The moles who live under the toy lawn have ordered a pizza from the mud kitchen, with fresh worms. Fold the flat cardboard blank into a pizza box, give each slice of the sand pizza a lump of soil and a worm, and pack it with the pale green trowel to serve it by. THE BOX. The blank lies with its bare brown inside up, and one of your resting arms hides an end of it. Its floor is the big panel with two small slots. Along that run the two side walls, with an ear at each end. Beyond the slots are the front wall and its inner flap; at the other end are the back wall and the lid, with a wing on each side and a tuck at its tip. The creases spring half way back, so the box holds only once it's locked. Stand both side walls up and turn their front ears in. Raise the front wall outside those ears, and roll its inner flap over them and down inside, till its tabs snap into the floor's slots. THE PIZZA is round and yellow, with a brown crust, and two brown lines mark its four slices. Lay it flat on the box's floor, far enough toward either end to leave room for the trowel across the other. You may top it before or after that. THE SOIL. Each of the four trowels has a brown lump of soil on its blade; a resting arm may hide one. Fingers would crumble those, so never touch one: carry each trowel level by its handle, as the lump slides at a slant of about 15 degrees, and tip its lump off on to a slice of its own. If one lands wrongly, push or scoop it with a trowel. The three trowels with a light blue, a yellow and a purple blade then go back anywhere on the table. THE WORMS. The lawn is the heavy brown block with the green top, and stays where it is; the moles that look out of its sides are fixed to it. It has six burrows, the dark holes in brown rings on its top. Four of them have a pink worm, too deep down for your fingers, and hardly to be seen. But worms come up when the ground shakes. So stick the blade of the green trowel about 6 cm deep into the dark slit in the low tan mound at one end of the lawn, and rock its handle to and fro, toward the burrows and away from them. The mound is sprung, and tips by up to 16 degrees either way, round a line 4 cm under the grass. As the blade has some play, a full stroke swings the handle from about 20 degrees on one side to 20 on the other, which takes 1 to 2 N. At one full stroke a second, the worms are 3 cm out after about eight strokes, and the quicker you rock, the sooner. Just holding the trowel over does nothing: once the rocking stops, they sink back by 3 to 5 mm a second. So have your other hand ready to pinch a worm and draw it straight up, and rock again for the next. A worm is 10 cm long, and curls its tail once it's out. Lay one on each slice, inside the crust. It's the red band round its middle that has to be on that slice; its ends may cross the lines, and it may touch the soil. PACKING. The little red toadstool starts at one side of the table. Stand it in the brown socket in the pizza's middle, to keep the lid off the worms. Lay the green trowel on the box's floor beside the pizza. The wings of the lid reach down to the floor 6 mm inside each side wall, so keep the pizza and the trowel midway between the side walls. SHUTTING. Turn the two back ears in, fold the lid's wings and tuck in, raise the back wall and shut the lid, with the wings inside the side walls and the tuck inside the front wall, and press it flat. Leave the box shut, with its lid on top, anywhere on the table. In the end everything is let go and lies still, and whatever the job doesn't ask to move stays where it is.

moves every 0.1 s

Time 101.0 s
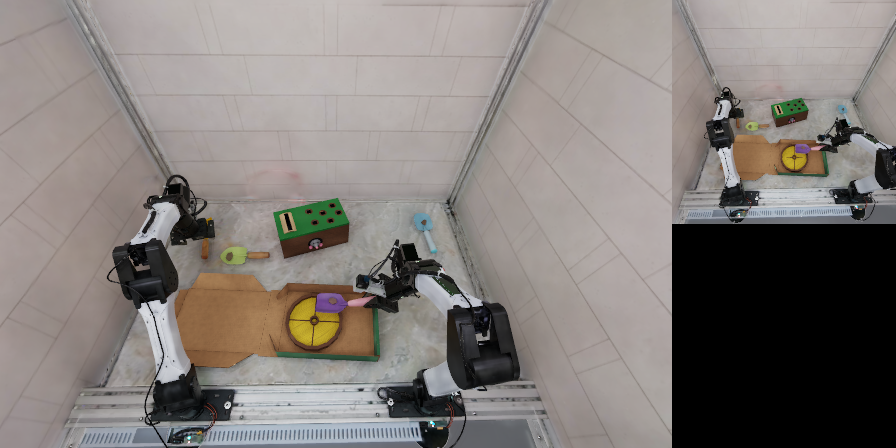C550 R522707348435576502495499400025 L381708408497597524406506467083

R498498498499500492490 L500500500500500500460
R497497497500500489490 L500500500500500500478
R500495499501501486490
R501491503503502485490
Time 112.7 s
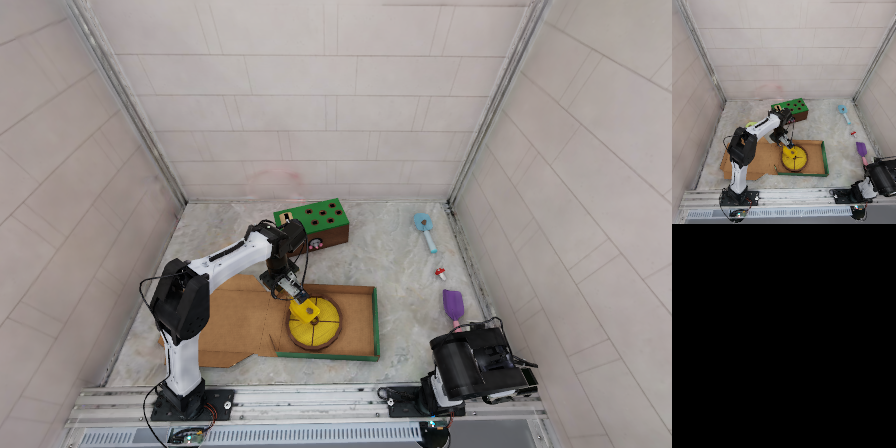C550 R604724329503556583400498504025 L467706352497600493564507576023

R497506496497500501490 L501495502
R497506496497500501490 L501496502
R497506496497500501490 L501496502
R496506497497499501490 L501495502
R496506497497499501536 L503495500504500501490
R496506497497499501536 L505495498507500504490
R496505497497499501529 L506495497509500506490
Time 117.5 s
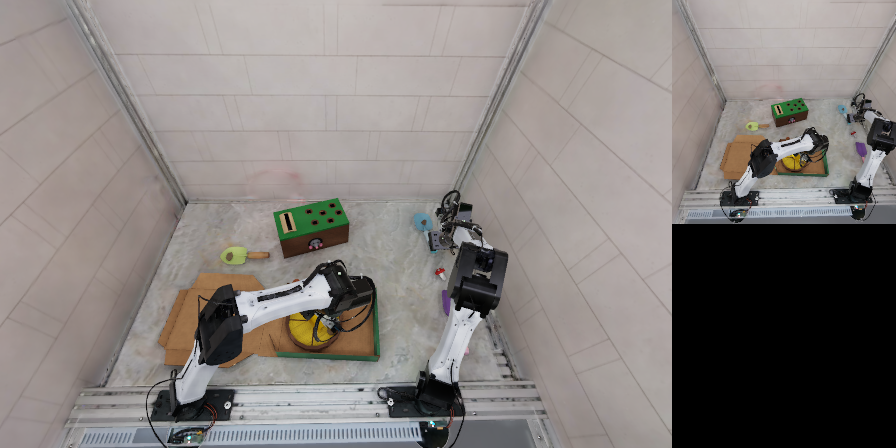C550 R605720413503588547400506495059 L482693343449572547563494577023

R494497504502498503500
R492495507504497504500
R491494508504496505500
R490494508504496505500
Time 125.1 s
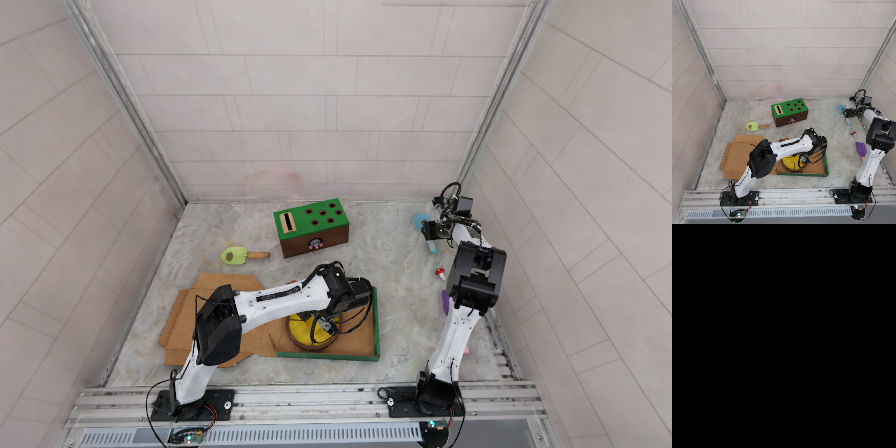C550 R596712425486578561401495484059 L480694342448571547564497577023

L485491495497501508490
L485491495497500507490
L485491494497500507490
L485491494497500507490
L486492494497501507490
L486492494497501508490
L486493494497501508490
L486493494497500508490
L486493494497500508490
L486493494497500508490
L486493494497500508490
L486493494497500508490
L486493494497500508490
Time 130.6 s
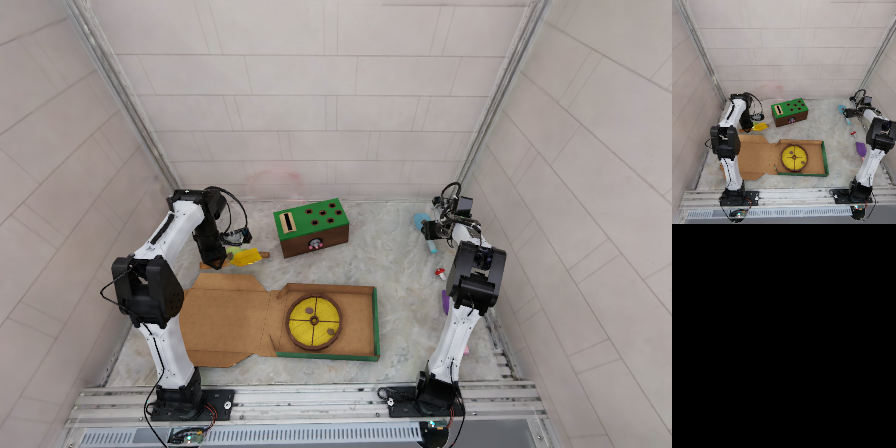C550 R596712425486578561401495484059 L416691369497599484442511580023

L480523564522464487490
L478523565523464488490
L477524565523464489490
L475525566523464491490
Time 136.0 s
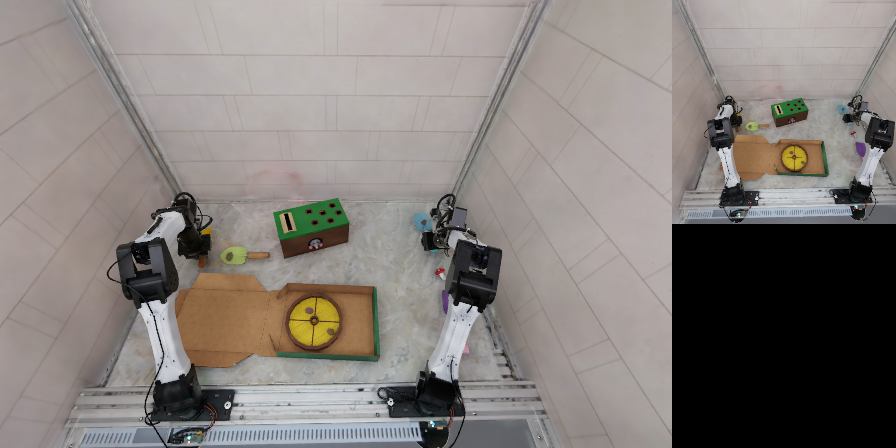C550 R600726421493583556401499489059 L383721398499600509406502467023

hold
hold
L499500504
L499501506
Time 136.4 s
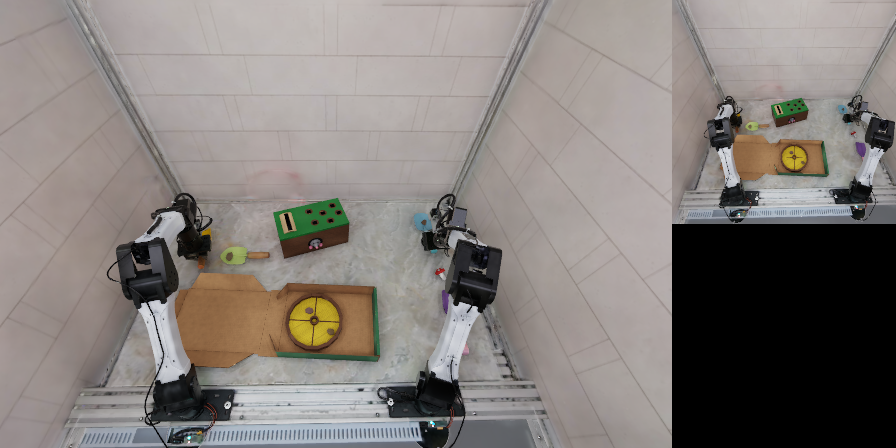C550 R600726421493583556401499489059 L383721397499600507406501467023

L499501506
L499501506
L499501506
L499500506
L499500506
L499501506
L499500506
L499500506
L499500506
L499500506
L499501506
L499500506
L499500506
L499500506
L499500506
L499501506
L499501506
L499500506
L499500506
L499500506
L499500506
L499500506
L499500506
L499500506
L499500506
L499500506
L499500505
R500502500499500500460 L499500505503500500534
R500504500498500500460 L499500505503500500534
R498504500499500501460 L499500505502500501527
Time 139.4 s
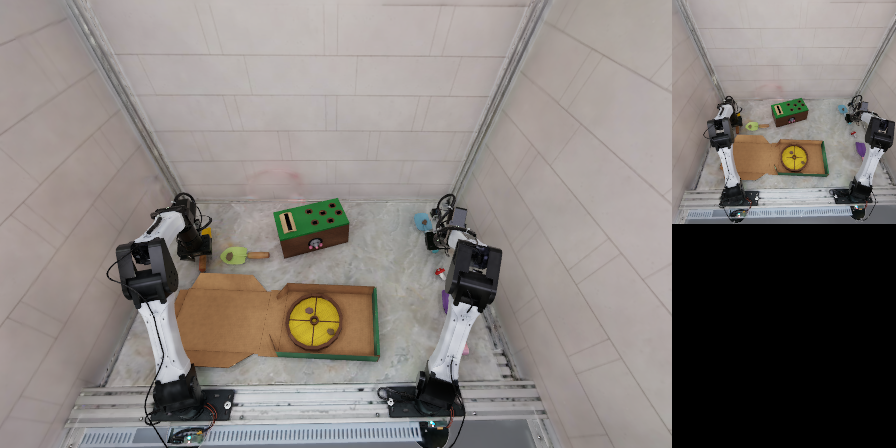C550 R600726421494583555401500489024 L383721397499600508406501467055

R498503500499500502476 L500501503
R498504501499500501477 L500483503
R498504500499500501477 L501466503
R498501501 L501449503
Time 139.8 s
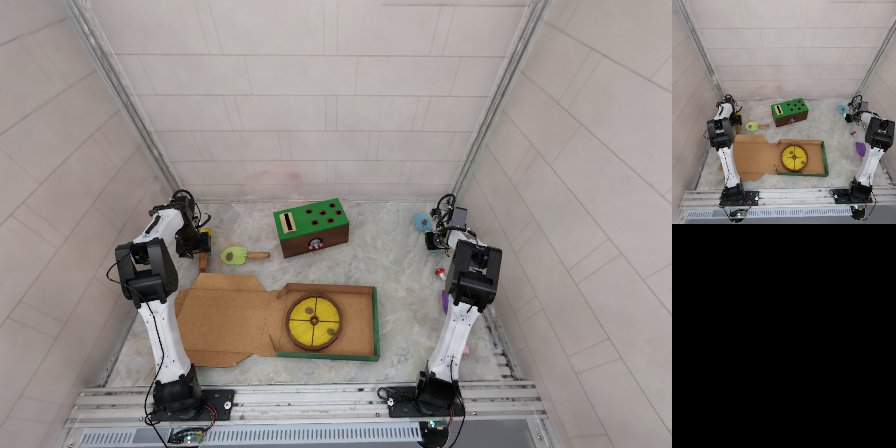C550 R600726421494583555401500489024 L382716399498600509406502467056

R498498501 L502442500
R498489501 L507449495499505499500
R498480502 L513459491497511498500
R498467502 L522477490496522498500
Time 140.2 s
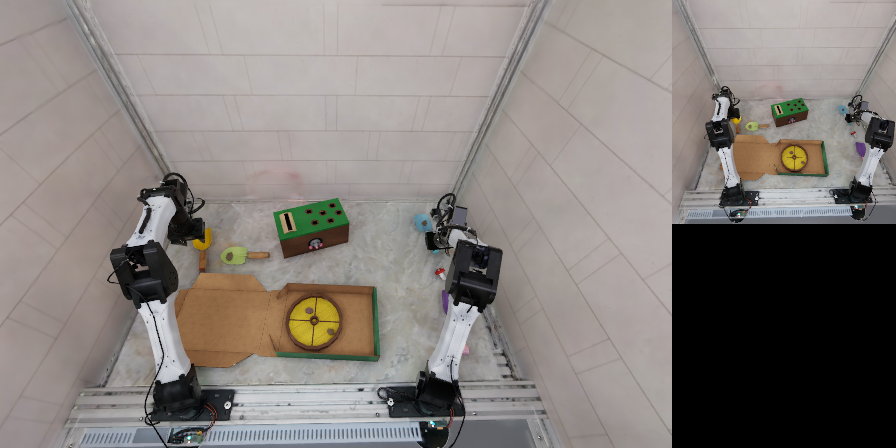C550 R600726419494585552401499490024 L382700400498599512404502470056

R498454504 L530490492497531497500
R499440506504499500490 L535498495498537497500
R500428510507499499490 L539498498500540497500
R496427503509499499490 L539495499503542497500
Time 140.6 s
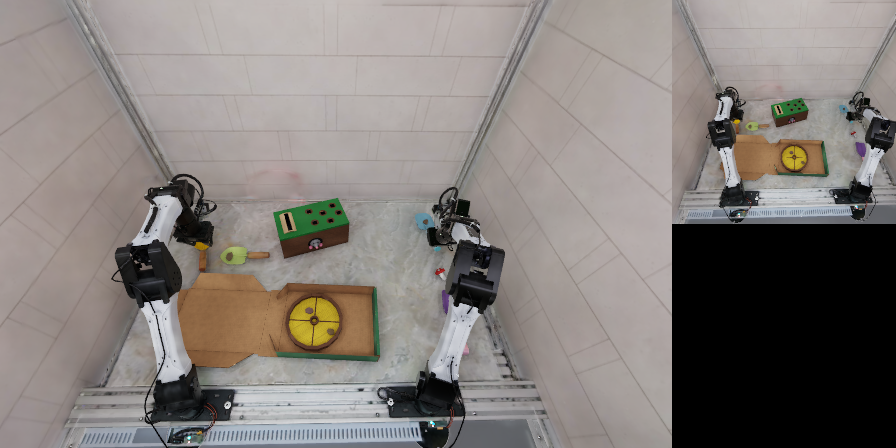C550 R599718418493588548401497490024 L392702399504600506400504502056

R493433493509500499490 L537492501505542497500
R485450473508500499490 L536490503507542497500
R478467458507501499490 L536488506509542497500
R474478450507501499490 L537488505509542496500
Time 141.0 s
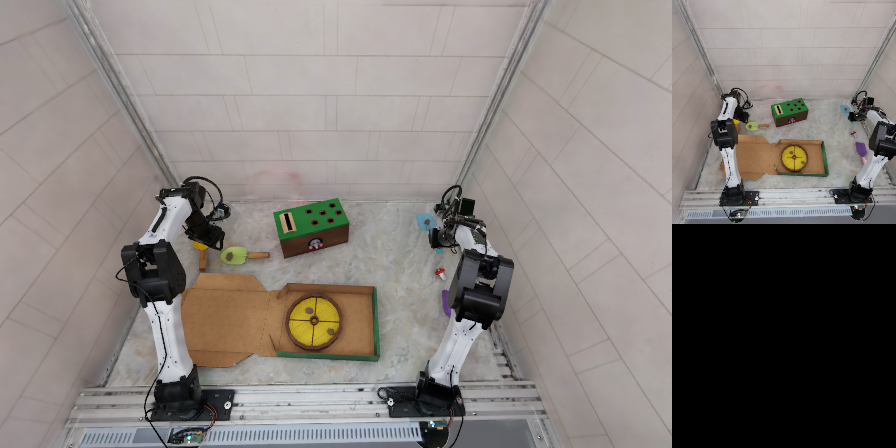C550 R594710404493588546400497491024 L403703398510599504408507539056

R475477456509501499490 L538489504509543496500
R475474464512502498490 L538489504510543496500
R473472468514502498490 L538489503510543496500
R468474469513502498490 L538489504510542496500
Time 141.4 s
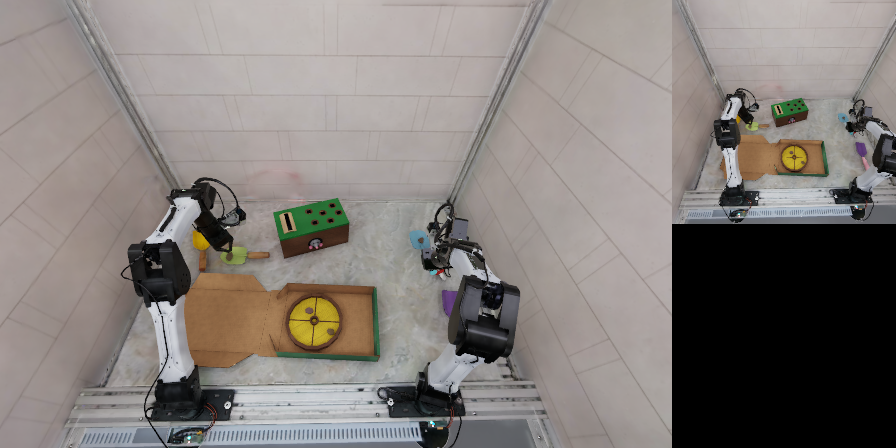C550 R584709384494589545400497492024 L413704398514599504431507572056

R465476469513503498490 L538488504511542496500
R464478470512503498490 L538489503511542495500
R463481470511504499490 L539490503511542495500
R463482470511505499490 L536495502511539495500
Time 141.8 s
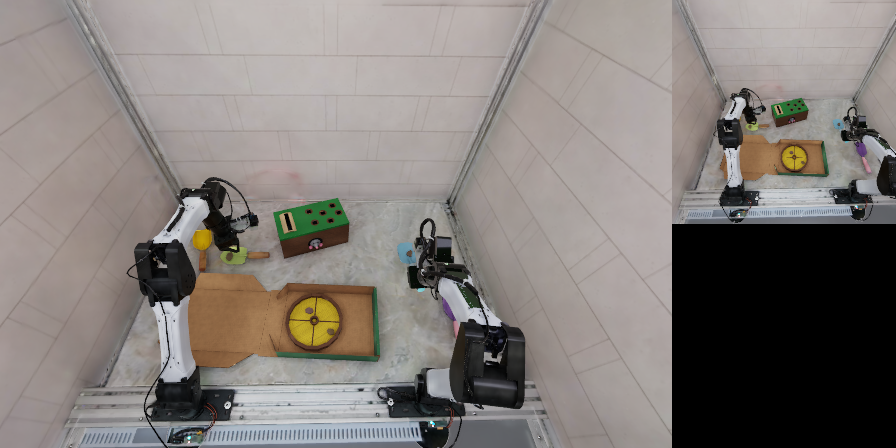C550 R571707369495588548400499492024 L423703398519598504463503593056

R462484469510506500490 L534500502510536495500
R460486467509507501490 L525513501508525496500
R460487466507508501490 L517523501506516496500
R460489466506509501490 L512518501504509497500
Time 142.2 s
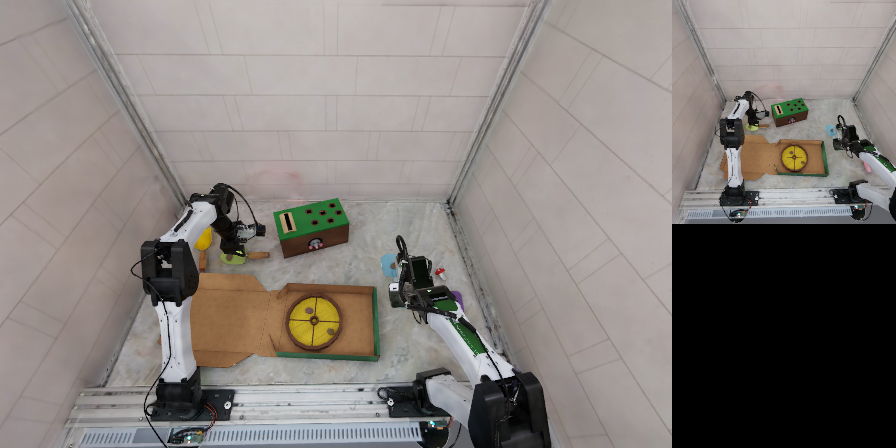C550 R555705355496586551400501490024 L428710396521598503485501599056

R461491466505510501490 L510505504505506497500
R462492465505511502490 L510496506505504497500
R463493465505513502490 L510496503503503497500
R463493466506514503490 L510496500502503497500
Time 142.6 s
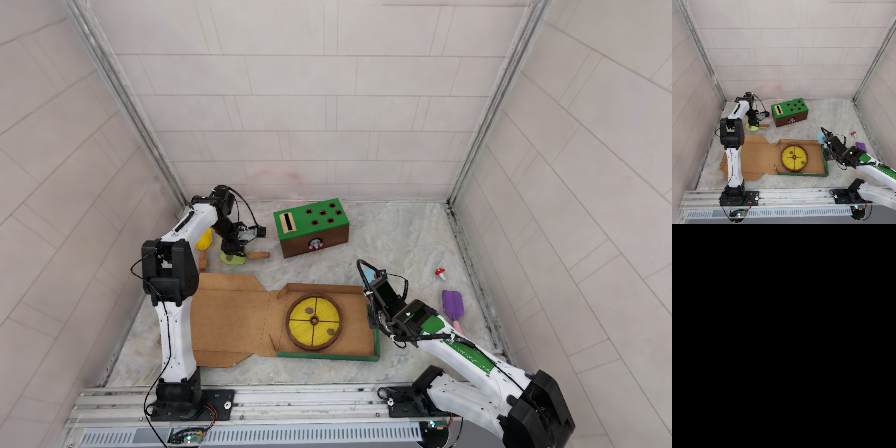C550 R539706340497586550401503488024 L428711397521598505487498599056

R462492468506515503490 L509496500502503497500
R459489471507516504490 L510496500502503497500
R454484474508516506490 L510496499502503497500
R451484474508515508490 L509496499502503497500
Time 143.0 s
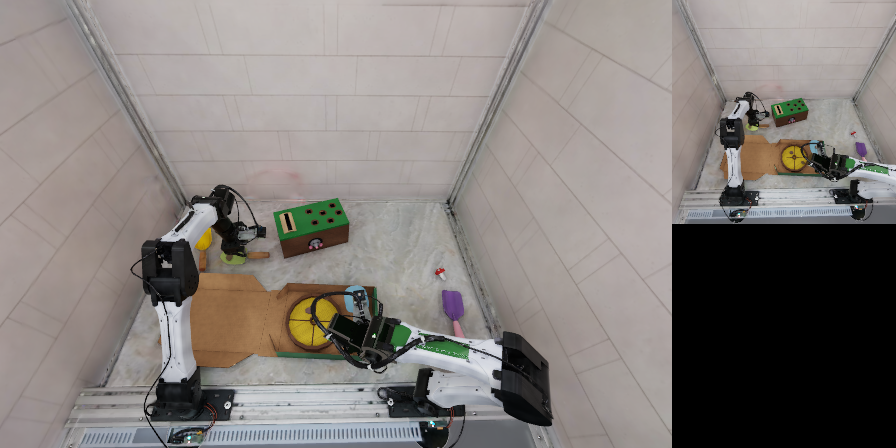C550 R525707326502586551401507492024 L428711397521598505487497599056

R451486473507515508490 L509496499501503497500
R450489472507514508490 L509496498501502497500
R449490471506512507490 L509496498501502497500
R450490474504511508490 L510496498501502497500
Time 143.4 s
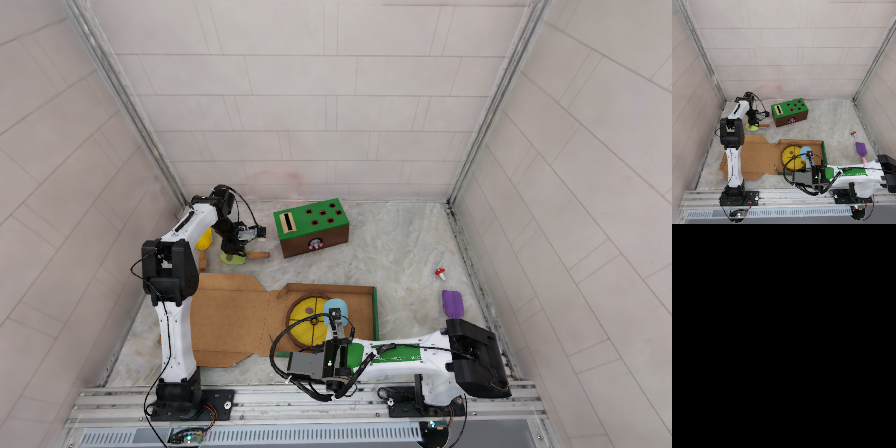C550 R508707314504585553400506498024 L428711397521598506487497599056

R453489476502510508490 L510496498501502497500
R466489486496508508490 L509496498501502497500
R478491492491506507490 L509496498501502497500
R489494497485504506490 L509496498501502497500
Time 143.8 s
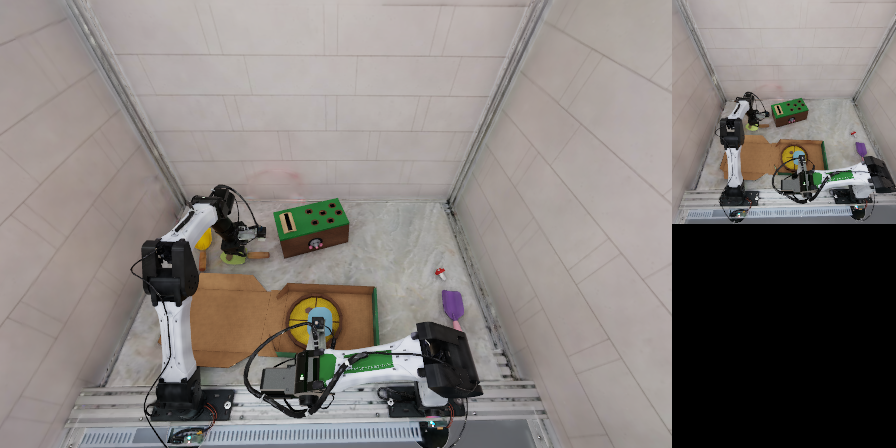C550 R498706308503587549400501504024 L428711397521598506487497599056

R492496499482503505490 L509496498501502497500
R493495499486501505490 L509496498501502497500
R492493498491499505490 L508497498501502497500
R496496497496498502490 L507496499501502498500
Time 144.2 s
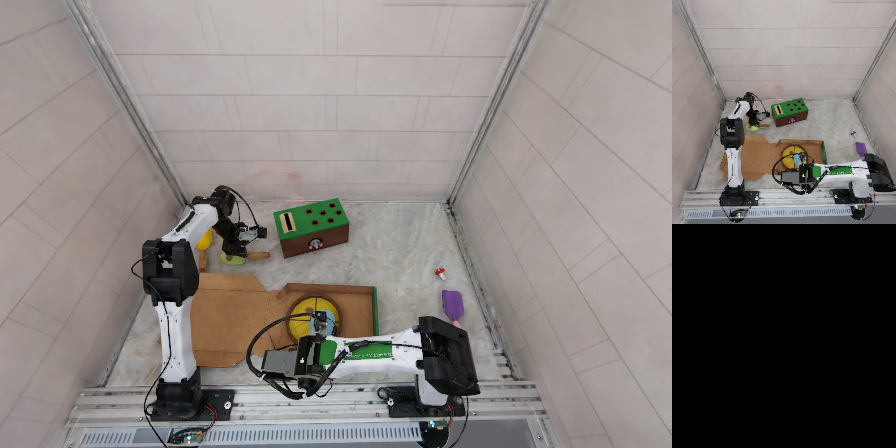C550 R499708308504593537400501508024 L429711397523597505488498599056

R500500498498498501490 L505494500
L503494501
L502494501
R498497500 L502494501
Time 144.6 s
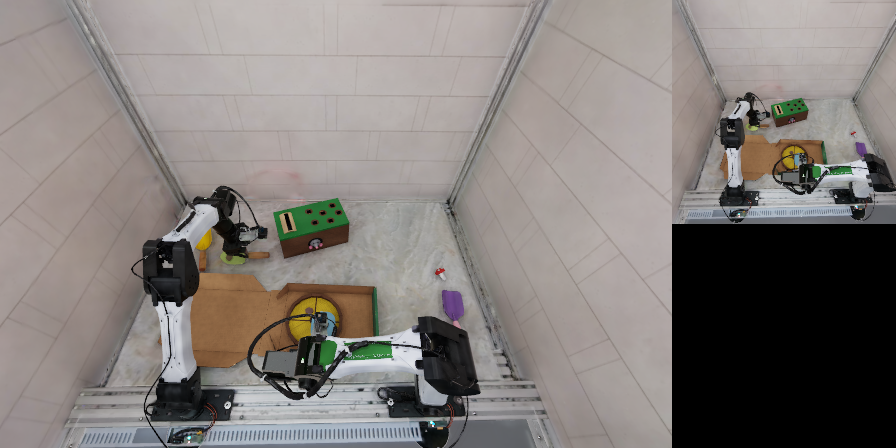C550 R499709308505593536400503507024 L430711397524597505488498599056

R497496501 L502494501
R497496501 L501494501
R497496501 L501494501
R496496501 L501494501
R497496501 L501494501
R497496501 L501494501
R497496501 L500494501
R496496500 L500494501
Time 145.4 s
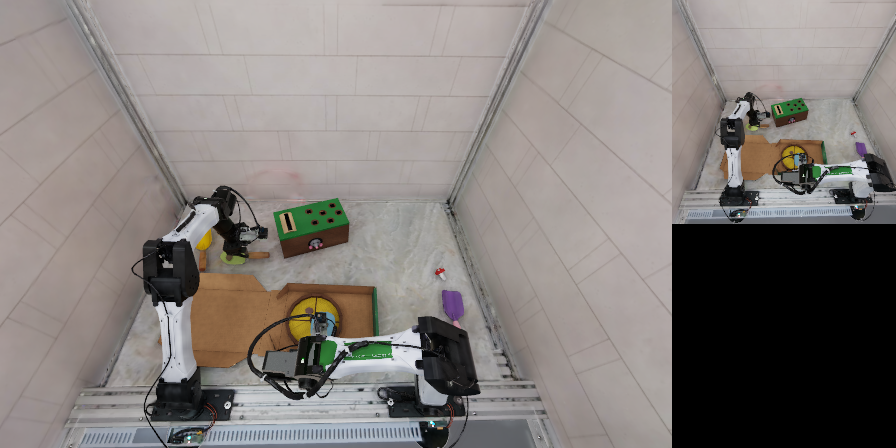C550 R499709308505593536400503507024 L430711397524597505489498599056

R496496500 L500495501
R497496500 L500496501
R497496501 L500497501
R497497501 L500497501
R497497501 L500497501
R497497500 L500497501
R497497500 L500497501
R497497501 L500497501
R497497501 L500497501
R497497501
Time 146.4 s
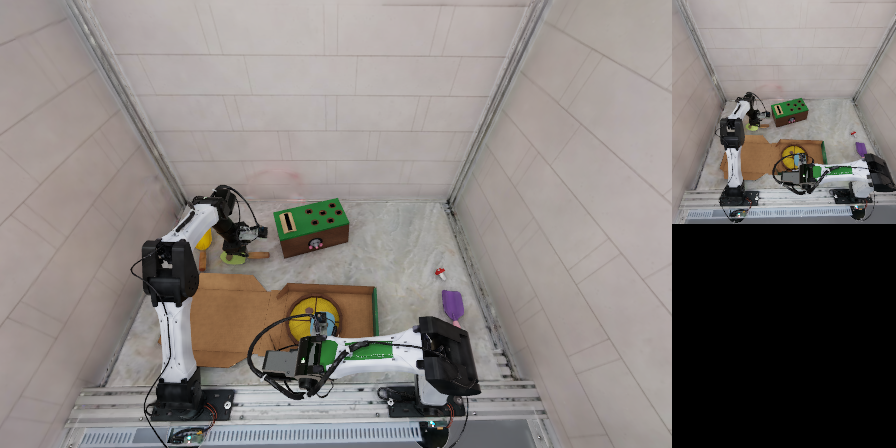C550 R499709308505593536400503506024 L430710397524597505489497599056

R497497500
R497497500
R497497501496500502490
R497498503492500502490
R497497503489500502490
R496496504488500503490
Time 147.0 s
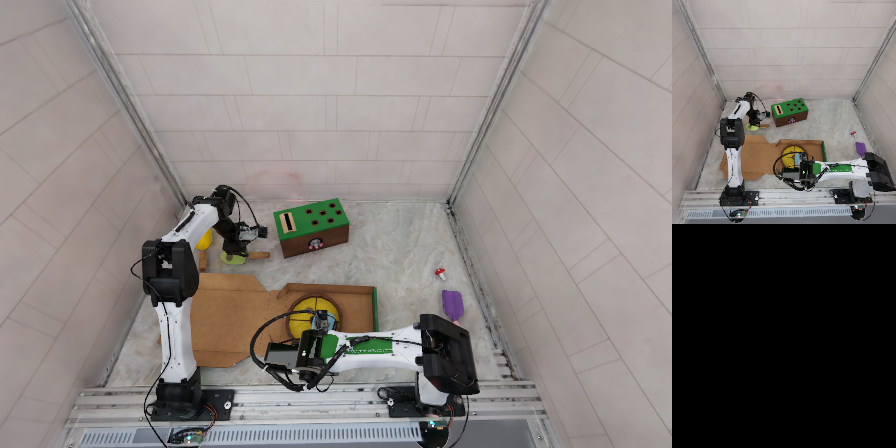C550 R500710308506595529400504507024 L430710397524597505489497599056

R494494502487499504490
R493492501487498504490
R493490502486498504490
R493489502486498503490
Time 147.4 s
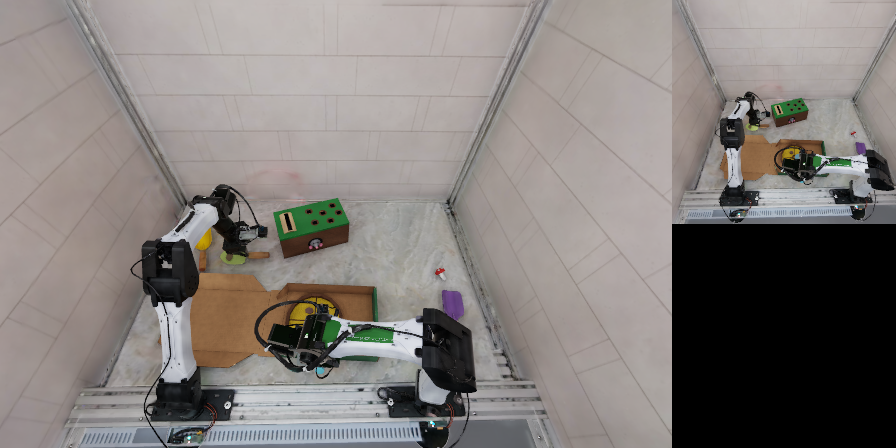C550 R500710309504598517400503508024 L430710397524597506489497599056

R495488502486498503490
R496488502486498502490
R497490501485498501490
R497490502485498500490
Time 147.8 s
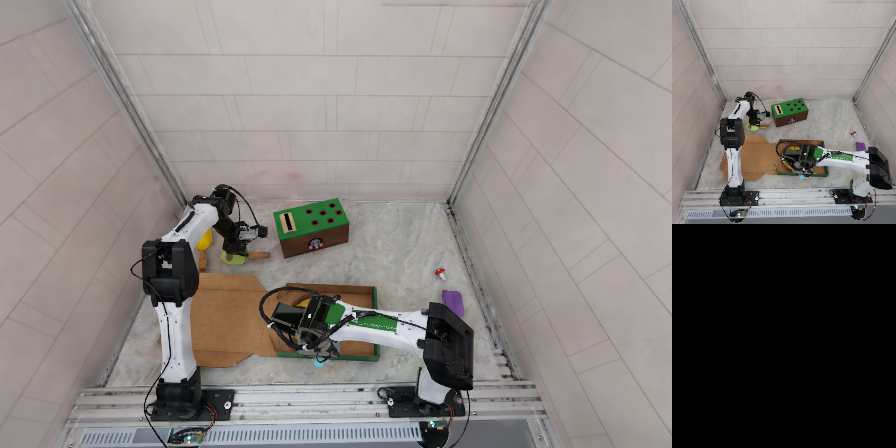C550 R499707311501600504400501508024 L430710397524597506489497599056

R497492502485498500490
R498492502484498500490
R499490503483498500490
R499488504482498500490
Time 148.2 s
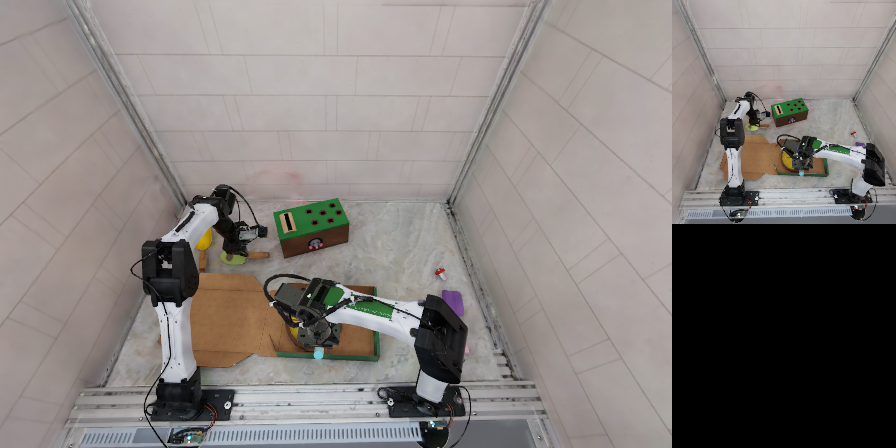C550 R499704313500600491400501508024 L430710397524597506489497599056

R499486505481497500490
R500485505480497500490
R501483505479497500490
R502482504478497500490
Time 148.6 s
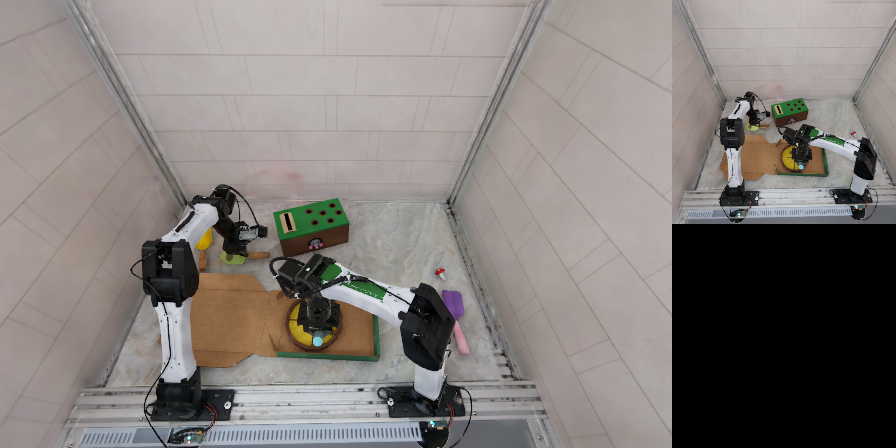C550 R498700317499597475400501508024 L430710397524597506489497599056

R502486500482497500490
R503490495486498500490
R503492490493498499490
R501492489498499499490
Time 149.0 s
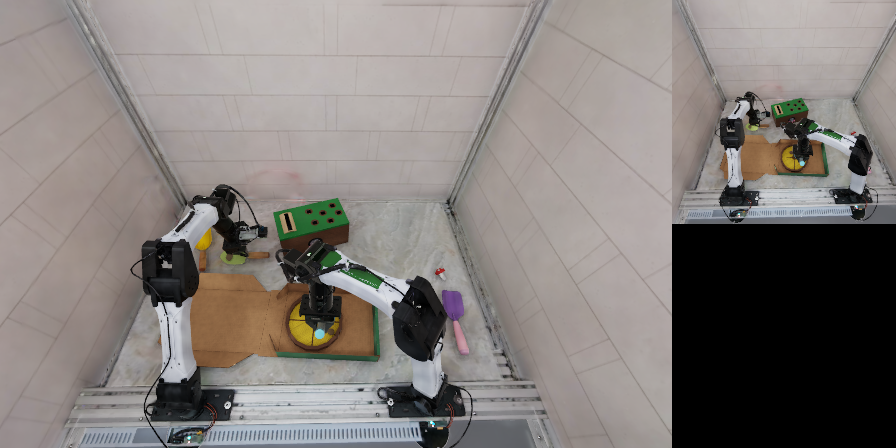C550 R499697317500594465400502507024 L430710397524597506489497599056

R499485485509499499490
R499478481519499499490
R510477495524500500490
R520482515525502501490
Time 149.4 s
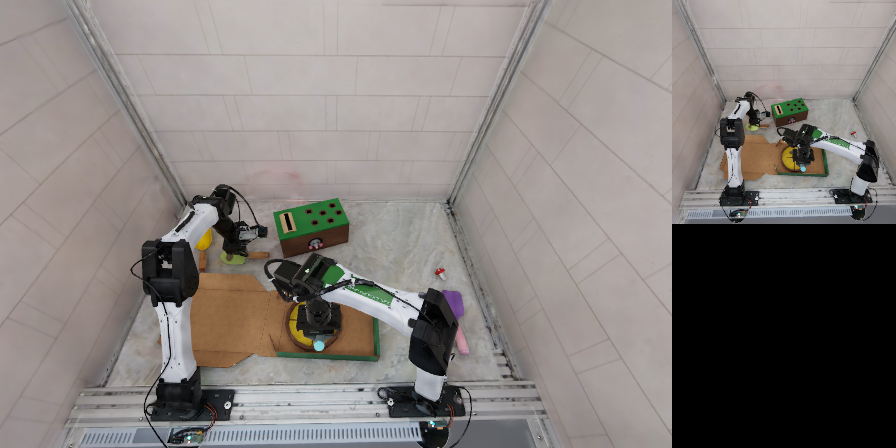C550 R500692312501598480400502501024 L430710397524597506489497599056

R533495541522503500490
R539504557520503499490
R542507564519500499490
R541505565520497501490
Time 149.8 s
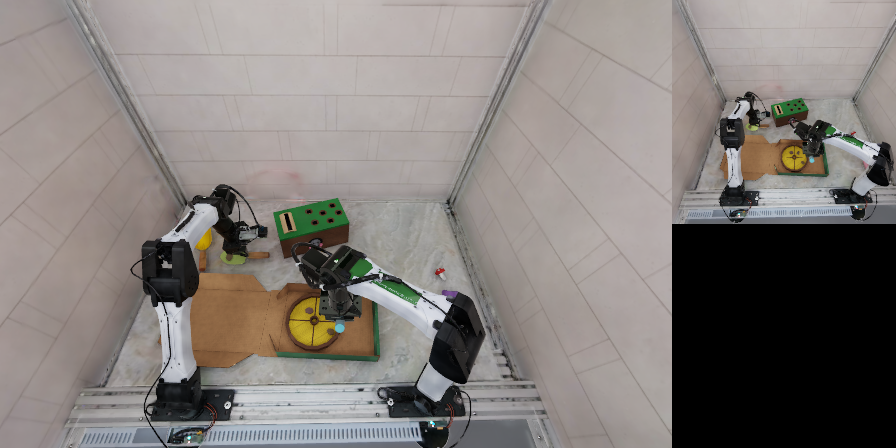C550 R514693328503600496400503508024 L430710397524597506489497599056

R539502564520494502490
R538500564520493502490
R537501565521493501490
R536502564520492501490
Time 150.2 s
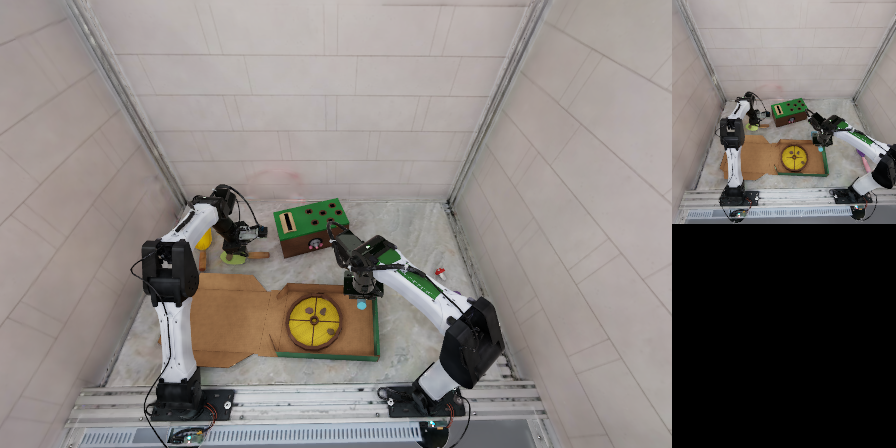C550 R529695346502599511400501508024 L430710397524597506489497599056

R535504563520492500490
R534503563520492501490
R533504564521492501490
R532503564521493501490
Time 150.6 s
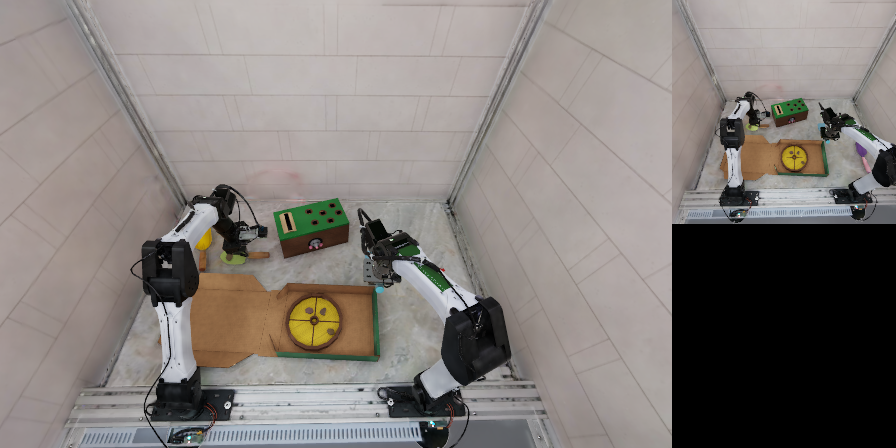C550 R543699362502597524400501505024 L430710397524597506489497599056

R532502565522493501490
R531502567522493501490
R531505567521493501490
R530508568520493501490
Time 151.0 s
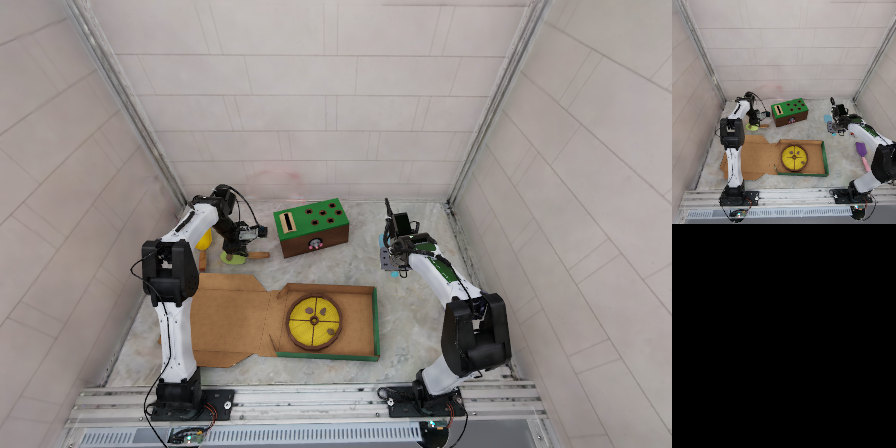C550 R556701379503592539400501504024 L430710397524597506489497599056

R527510564519493501490
R525510561518493501490
R513515546515493502490
R504521533512494502490
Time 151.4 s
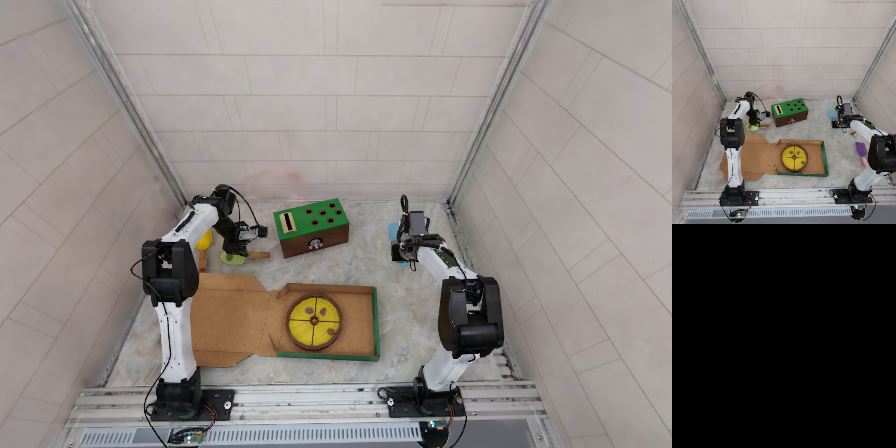C550 R566707392502588548400501502024 L430710397524597506489497599056

R496525522509495502490 L500507500
R494527518508496502490 L500513500
R495526518508497502490 L501518500
R496524517508498502490 L501524499
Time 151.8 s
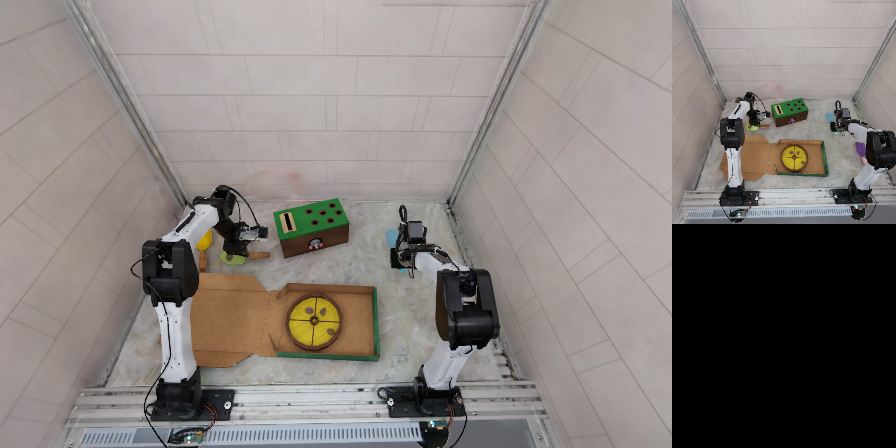C550 R566718393501587549400501499024 L430711397524597506489496599056

R496520518508498502490 L501527499
R496518517508499502490 L501528500
R496516517507499502490 L502530499
R496516515507499502490 L502532499
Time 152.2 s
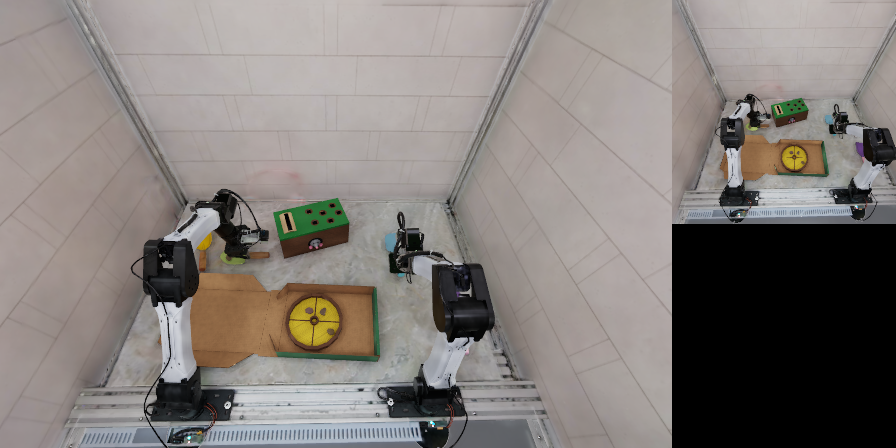C550 R566725394501586550400501499024 L430715398524597508489495599056

R496510515506499502490 L501528498
R496506511505499502490 L501524498
R497505508503499502490 L500522497
R497505506502499502490 L500522495496500500500
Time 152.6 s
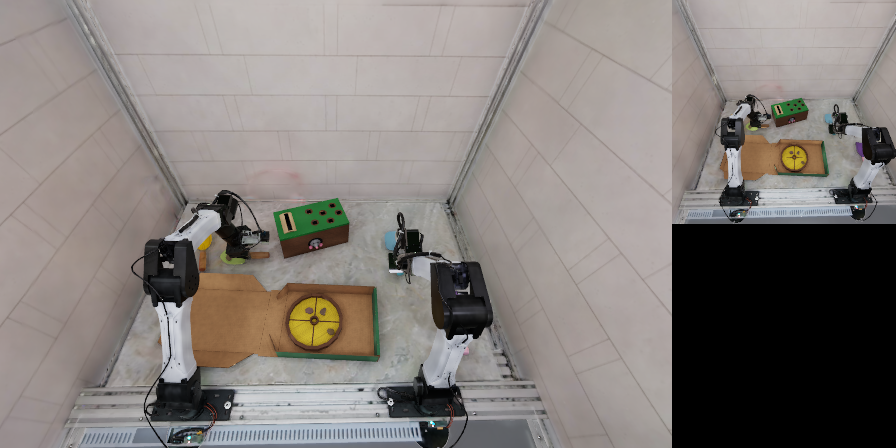C550 R565726396500585553400501499024 L431716398524597510489493599056

R497505506 L500522494496500500500
R496505506 L500522494496500500500
R496505506 L500522494496500500500
R497505506 L500521494496500500500
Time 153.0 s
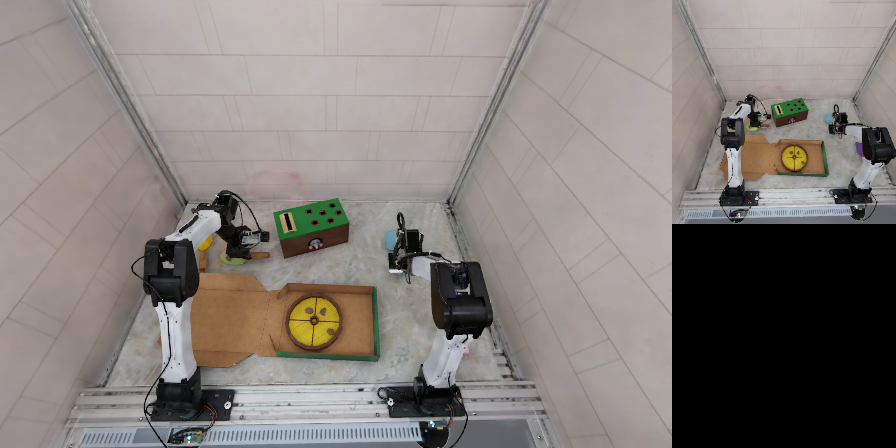C550 R565726396500585553400501499024 L431716399524596510489493599056

R497505506 L500520494496500500500
R497505505 L500521493495500500500
R496505505 L500518494496500500500
R496505505 L500517495496500500500
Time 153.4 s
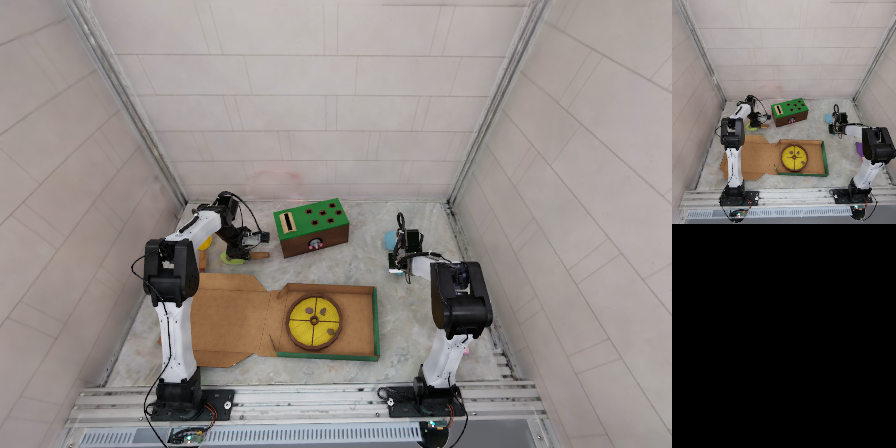C550 R565726396500585553400501499024 L431717398524597509489493599056

R497505505 L500517495496500500500
R497505505 L500517495496500500500
R497505505 L500517495496500500500
R496505505 L500517495496500500500
R496505505 L500516496496500500500
R497505504 L500511497
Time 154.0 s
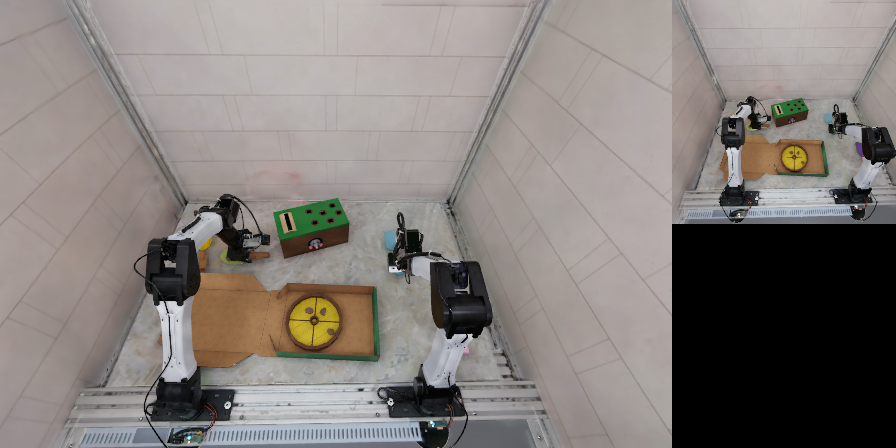C550 R565726397500584554400501499024 L431721397525597507489496599056

R497505503 L500505499
R497505503 L500502499
R498505502 L500502499
R498505502 L500502499
R498505502 L500502499
R497505502 L500502499
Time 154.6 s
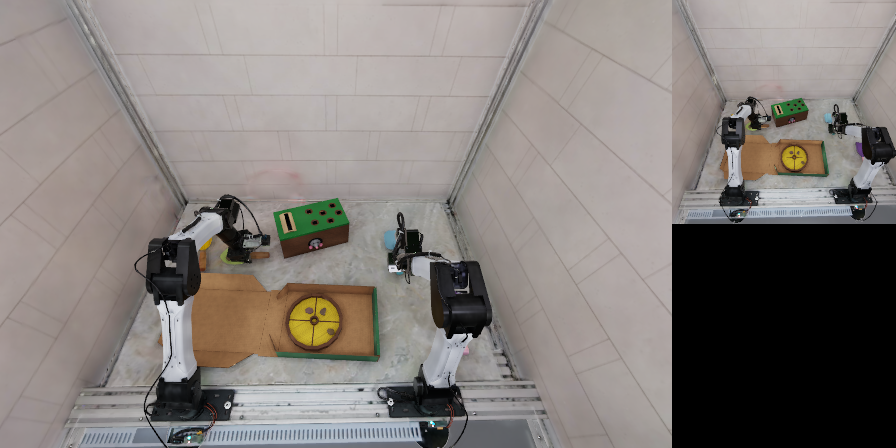C550 R565726397500584555400501499024 L431721397525597506489496599056

R497505502 L500502499
R498504501 L500502499
R498504500
R498504500 L500502499
R498504500
R498504500
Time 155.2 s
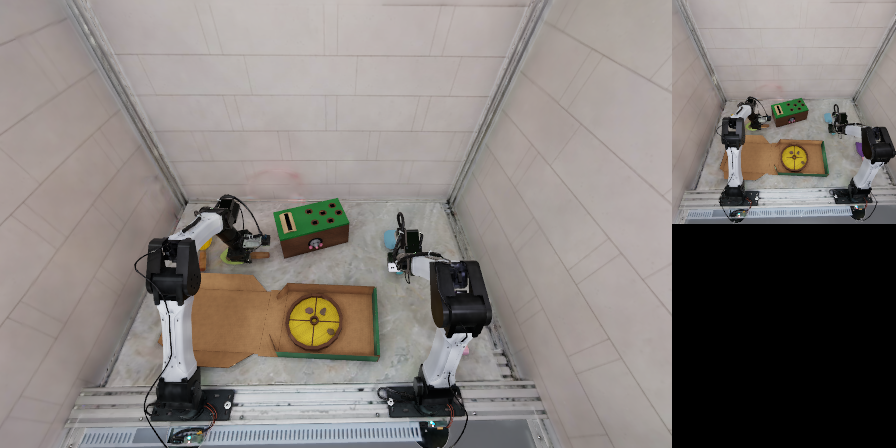C550 R565726397499583555400500498024 L431721397525597506489496599056

R498504500
R499504499
R499504498
R500504498
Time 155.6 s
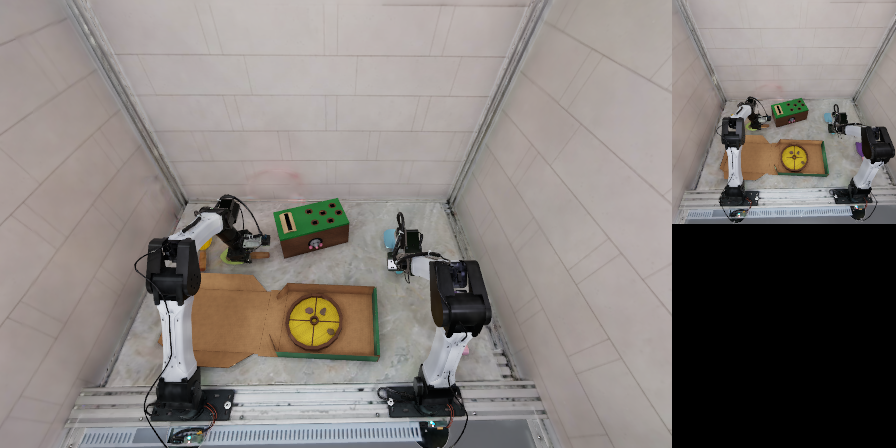C550 R565726398499583556400500498024 L431721397525597506489496599056

R500504497
R500504497
R500504497498500500537 L500502499500499501460
R500504497498500500537 L499503499500499501460
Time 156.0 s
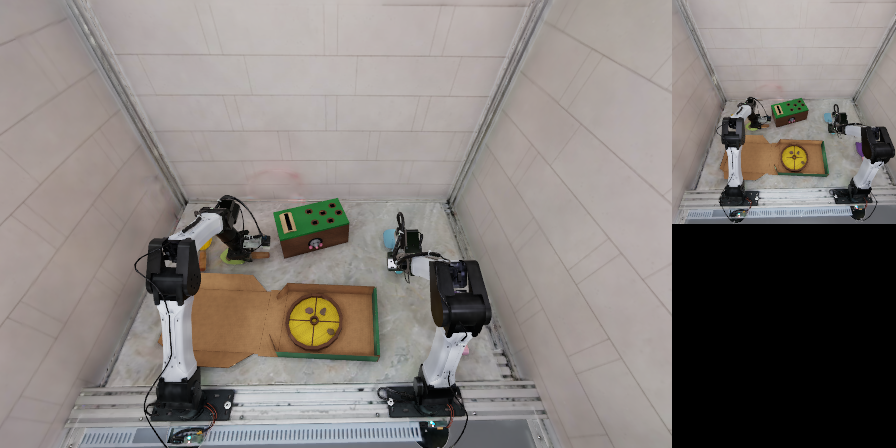C550 R564726398498583556400499498044 L431721396525597505489498599031

R500493497498500500530 L499502501500499501463
R502482496 L498502502501499502477
R502466496 L498502503501499502477
R502450496 L498501503501499502477
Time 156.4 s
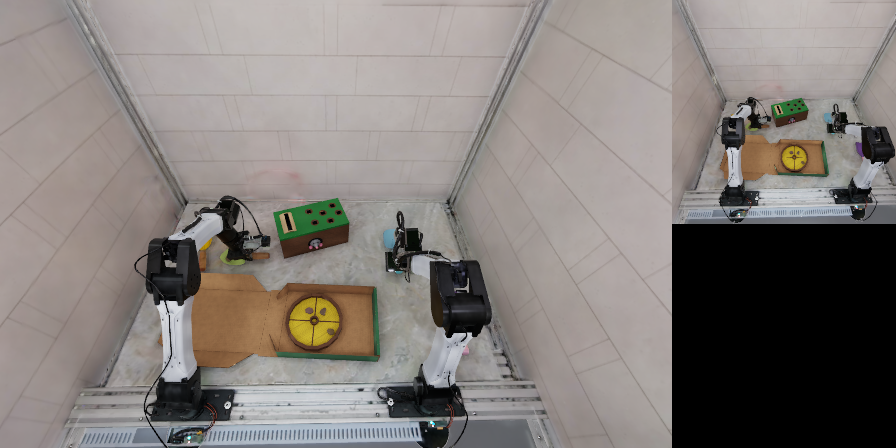C550 R564725396498585552400499497059 L431721396525597505489498599024

R498436505503500499500 L498496503
R493427515508499499500 L498491503501500501490
R479433530513497500500 L498480502
R465443539515494500500 L499469499
